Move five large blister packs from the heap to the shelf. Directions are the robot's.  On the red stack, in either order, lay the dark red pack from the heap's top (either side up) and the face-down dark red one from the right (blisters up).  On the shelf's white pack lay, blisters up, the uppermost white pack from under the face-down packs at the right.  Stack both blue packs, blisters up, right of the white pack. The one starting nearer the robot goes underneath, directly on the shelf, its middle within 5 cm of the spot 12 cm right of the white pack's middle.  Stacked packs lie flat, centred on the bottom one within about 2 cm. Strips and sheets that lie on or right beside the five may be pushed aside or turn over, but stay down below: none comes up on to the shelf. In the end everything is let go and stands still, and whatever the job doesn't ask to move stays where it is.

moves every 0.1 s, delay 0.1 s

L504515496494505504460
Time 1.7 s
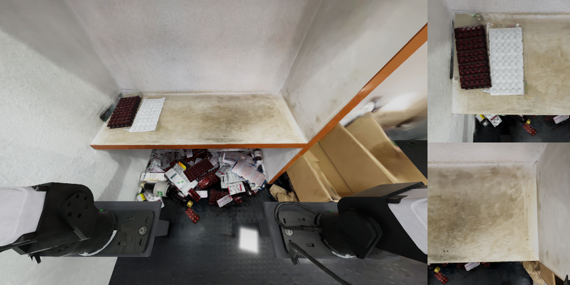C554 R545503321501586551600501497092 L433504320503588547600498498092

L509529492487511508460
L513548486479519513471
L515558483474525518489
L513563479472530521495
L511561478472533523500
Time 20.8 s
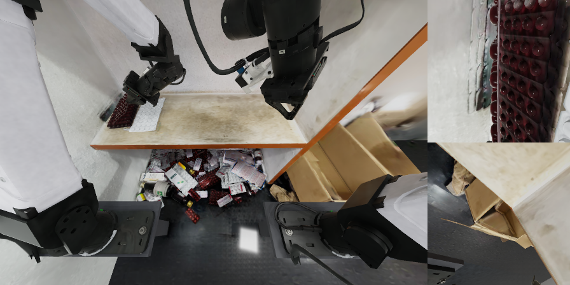C554 R544547302550587500554469578047 L425568343416555505555583508004

R509534486479472478500 L501501498
R510533487481474479500
R511533488481475479500
R513536487482476479500
R514539487483476478500
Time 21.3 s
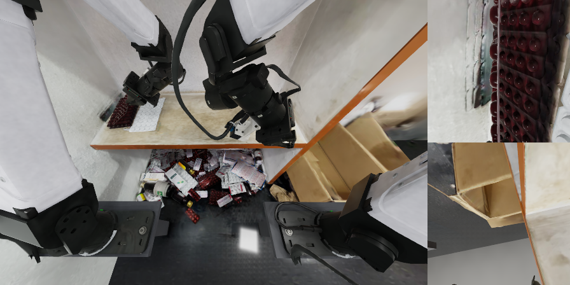C554 R547563295572570499517484597047 L425568342417555504556583508004

R515542489488477479500
R516544491491479480500
R517543495497482483500
R517542497501484486500
R516543501507487490500
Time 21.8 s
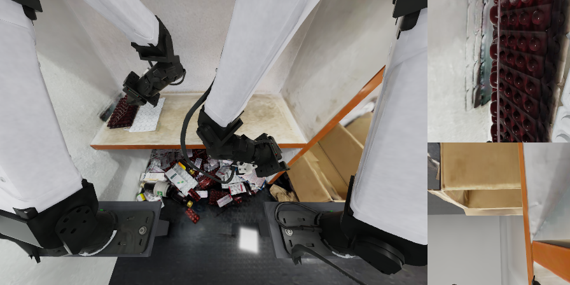C554 R552584291584553511490496599047 L425568342417556504556583508004

R515545503512488492500
R514546505517489494500
R513546506520489496500
R511549508525490501500
R510552509529489505500
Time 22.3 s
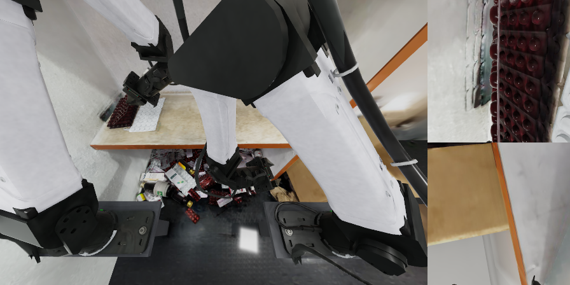C554 R556609292583547530478477595047 L425568342417556504556583508004

R508553510534489509500
R506553510537489512500
R501550510539490517500
R499546510540491521500
R496540508539492525500
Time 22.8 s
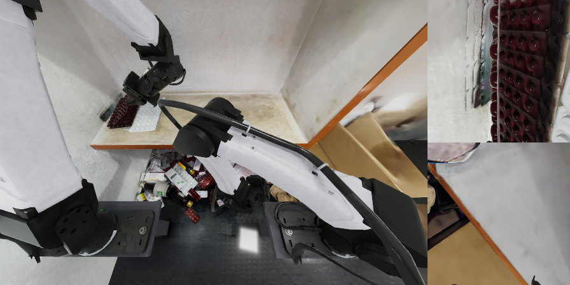C554 R557637295567544560480433572047 L425568342417556504556583508004

R495537507538492527500
R490532504535491530500
R487529502532490531500
R482522500526489528500
R480517499520490525500
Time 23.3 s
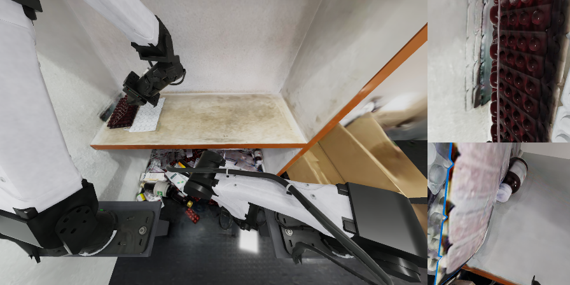C554 R552657296541536584510407535047 L425568342417556504556583508004

R486507500514493517500
R493499501510497510500
R500495501506499504500
R500495501505500502500
R501495501504499501500
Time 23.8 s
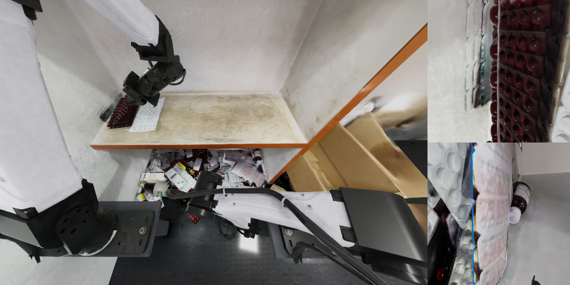C554 R547661296529532590525407526047 L425568342417556504556583508004

R501495501504499501500
R502495500503499499500
R503496500
R502498500
hold
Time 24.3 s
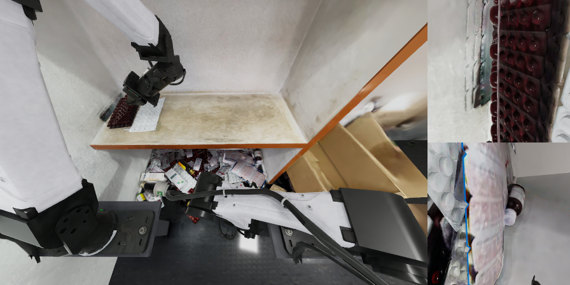C554 R547660297528529591525406522047 L425568342417556504556583508004

hold
hold
hold
hold
R500504501499506499500 L500502500501500495538
R500509503498512497500 L499504500502500489538
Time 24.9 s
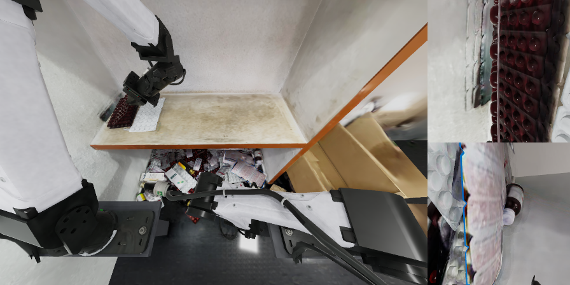C554 R548660296529529591523405523047 L426569342417556504556582508013

R492513507499517503500 L498505498502501484519
R483516511501520511500 L497504494501502482500
R482515513502520512500 L498506492499503481500
R486515514502519511500 L500509491498503481500
R491510515502514511500 L505510492497504484500
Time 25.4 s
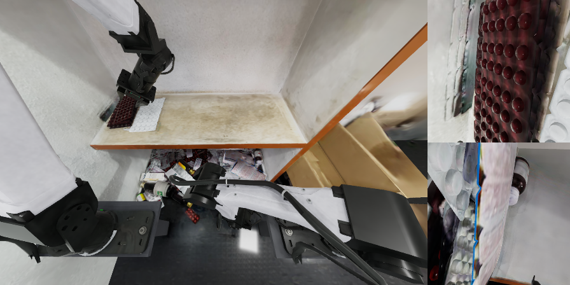C554 R551663298549527583515404523047 L425570343431572508572567517041

R495506515501508510500 L510509494497504487500
R498505515499505506500 L517507495496504492500
R500504514495503501500 L521504496497503496500
R499505513493502499500 L520492498498502498500
R500505511491501498500 L521483501
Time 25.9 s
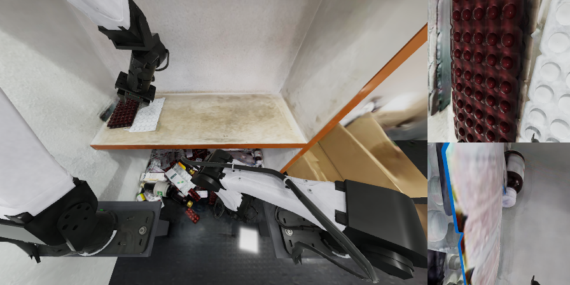C554 R552664303553526581527405513046 L428571342441580507580558514041

R500505509491500497500 L517480503
R501505506491500497500 L513484503
R501505503492499497500 L509484502
R501506501493500498500 L507484502
R501506500494500498500 L507484502503501500500
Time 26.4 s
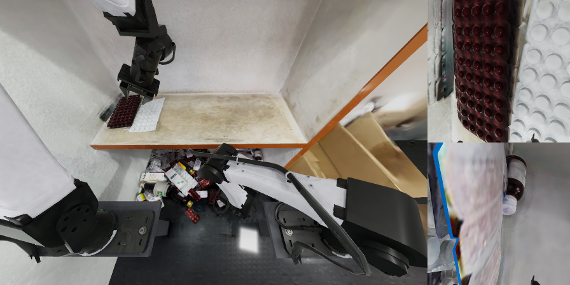C554 R552664306553528580526405516046 L433566342441581505581558513041

R501506499495501500500 L507484503503502500500
R501505500496501500500 L507485502502502500500
R500505500497501501500 L506485502
R499505500497501502500 L506485502
R498504501 L506487502503502500500
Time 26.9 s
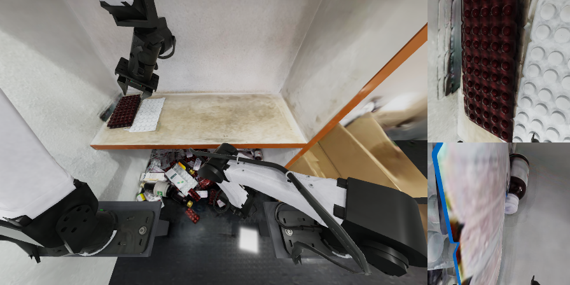C554 R553664306554528579524405518046 L434562342441581505581558514041

R498504501 L505490502503502500500
R497504501 L505493501
R497503501 L504494501
R497503501 L504494501
R497503501 L504494501
R497502501 L503495501
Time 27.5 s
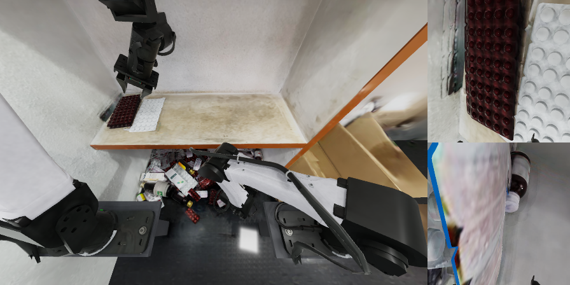C554 R553664306555529579524405518046 L434560342442581507581557514041

R497502501 L502497500
R497502501
R497502501
R497502501
R497502501
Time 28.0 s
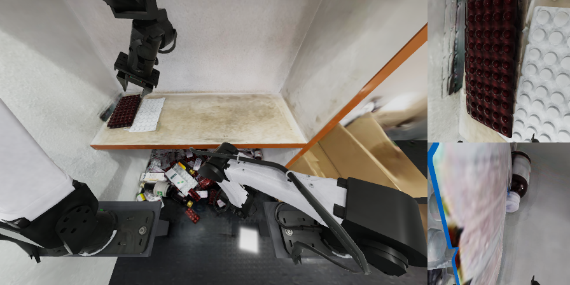C554 R553664306555529579524405519046 L435560343442581508581557514041

R497502501
R498502501
R498502501
R498502501
R498502501
R498502501
R498501501
R498501500
R498501500
R498501500
R498501501500500501495
R498500500500499501495
R498498500501499499494
R499496500502498498494
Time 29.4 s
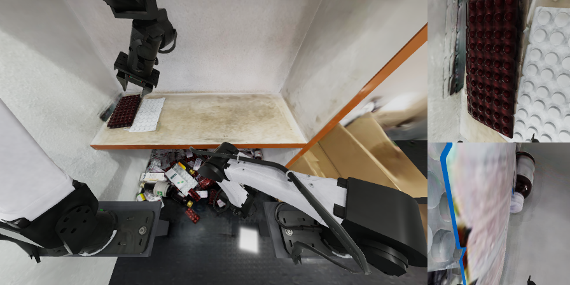C554 R553665306554531578524405521040 L435559343442581509581557514041

R500494501502498496494
R501491500503497494494
R503489499503496491494
R504485498504495489494
R506485496503495488494
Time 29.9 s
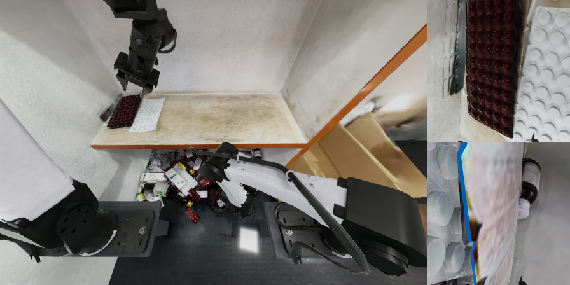C554 R550666307552534579528406522029 L435559343442581509581557514041

R511485495503497487494
R514484494504498487494
R515483494505499487494
R517483493505499487494
R517482493506500486494
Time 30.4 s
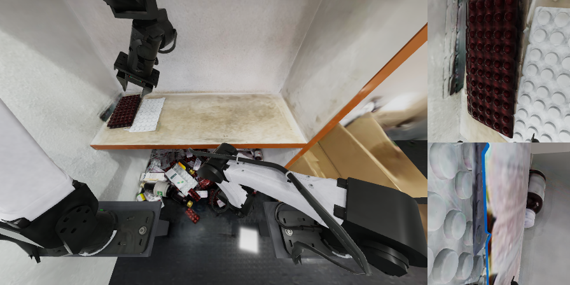C554 R548667307549536580528407525018 L435559343442581509581557514041

R516482494506500487494
R513483497507500490495
R510485499508501493495
R508488500506501493495
R505491500505501495495
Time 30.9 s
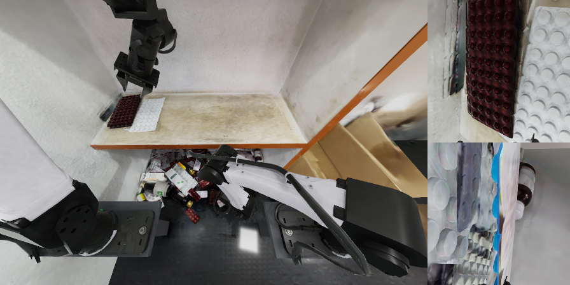C554 R551664306550530581520405523009 L435559343441581508581557514041

R503496500502501498495
R502500500500500500495
R501503499498500501495
R501504499
R501504499497500500500
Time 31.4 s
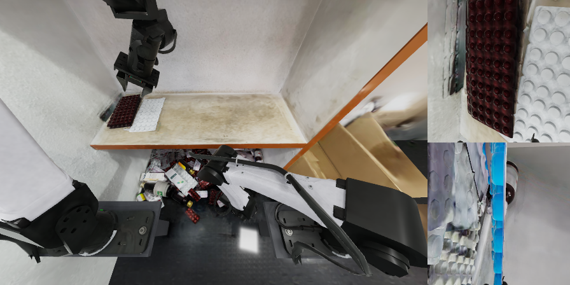C554 R552661306552524582517403517005 L435559342441581508581557514041

R500504499497500500507
R499504499
R499504499
R499503500
R499503500
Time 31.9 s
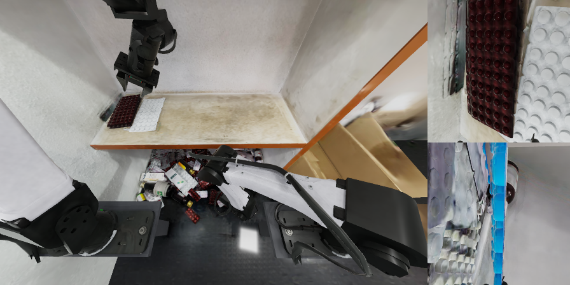C554 R552661306552524582517403517006 L435559342441581508581557514041

R499503500
R499495497499498501500
R499487494499496501500
R500479491498495501500
R498474491499494500500
R485471495492495503500
R473468500485497506500
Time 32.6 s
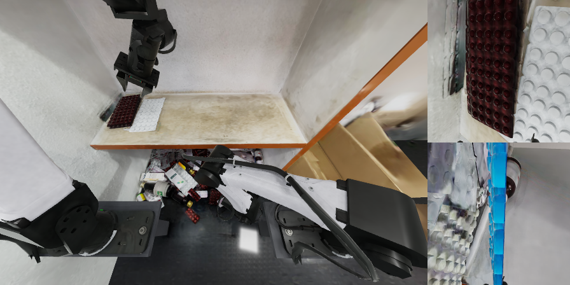C554 R553658302548532582514405528005 L435559342441581508581557514041

R461467503480500512500
R454471503477502516500
R455474498473502518500
R458475493471502520500
R460473488470502521500
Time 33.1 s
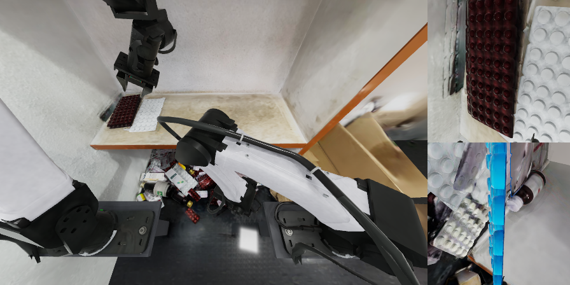C554 R542646298542565563522425563005 L435559342441581508581557514041

R459471484470501523500
R454467482471498526500
R451464480472497528500
R446460478474494529500
R442458478476492531500
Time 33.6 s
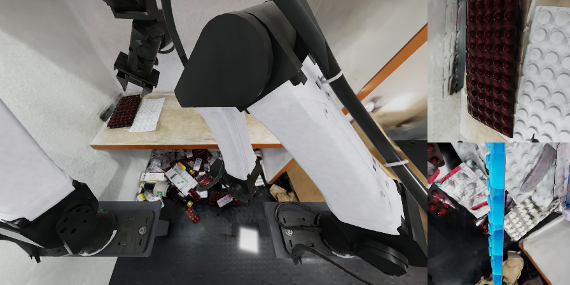C554 R529633287521595524537470588005 L435559342441581508581557514041

R436453482478491533500
R434449485479492535500
R435445491481494534500
R437443496483496534500
R440444505486499532500
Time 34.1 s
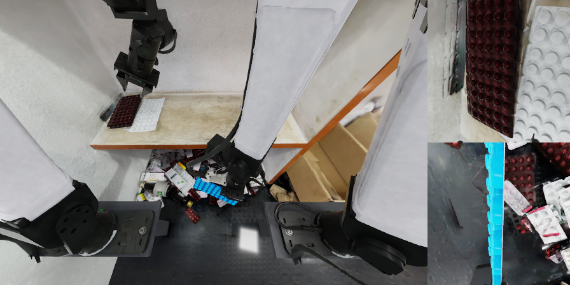C554 R511614276485598488532516593005 L435559342441581508581557514041

R442443512488501530500
R448444518490503527500
R453445521491505525500
R459448525492507522500
R463450527493508519500
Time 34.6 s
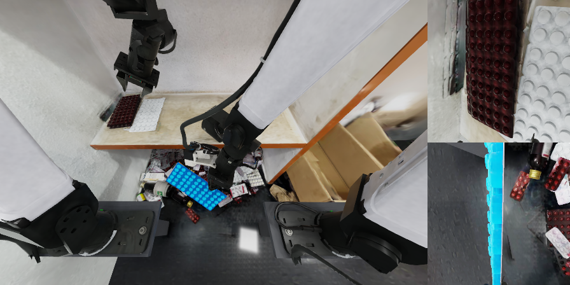C554 R496596277457584468526546585005 L435559342441581508581557514041

R467452530494509517500
R470452532494511515500
R473453534494513513500
R475454536493514512500
R478455539492516510500
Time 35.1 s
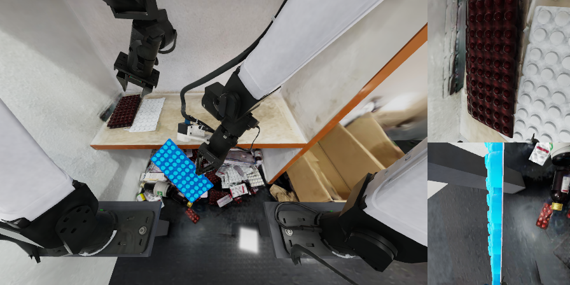C554 R487582284441571461528563573005 L435559342441581508581557514041

R481457541492517509500
R484460542491518506500
R486464542490518504500
R488467545489519503500
R491472547487520501500
